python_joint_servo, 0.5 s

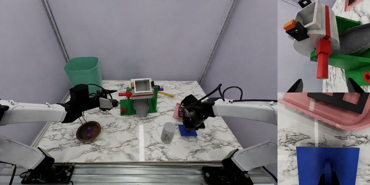R joints 33 79 43 -42 9 31, 226 -289 41, 25 -2 -97, 0 -100 2, 6. L joints -32 80 34 33 21 71, 319 130 193, 59 -78 -21, -42 -8 -90, 60. Camera -176 7 636, 77 -1 -64, 0 -100 1
right.servo_j([0.579, 1.384, 0.747, -0.740, 0.152, 0.545])
right.gripper.move(0.006)
left.servo_j([-0.554, 1.392, 0.591, 0.572, 0.370, 1.240])
left.gripper.move(0.060)

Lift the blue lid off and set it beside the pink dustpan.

right.servo_j([0.569, 1.403, 0.711, -0.700, 0.108, 0.526])
right.gripper.move(0.000)
